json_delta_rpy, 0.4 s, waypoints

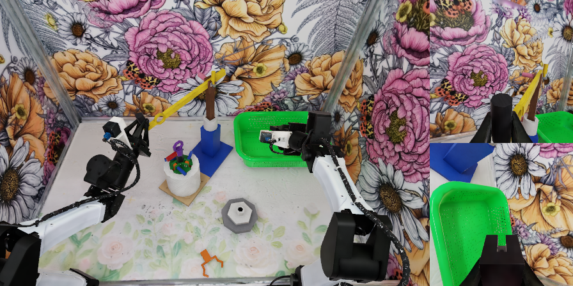R 442 -277 235, 79 33 -51, 58 -14 81, 36. L 393 148 340, 89 -32 33, -37 -92 12, 20. Camera -145 -50 876, 65 -1 -76, -2 -100 0

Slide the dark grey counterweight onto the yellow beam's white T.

{"right": {"position": {"x": 27.0, "y": 23.7, "z": 60.4}, "rotation": {"roll": -3.8, "pitch": -12.5, "yaw": 6.7}, "grip": 0.00}, "left": {"grip": 0.00}}
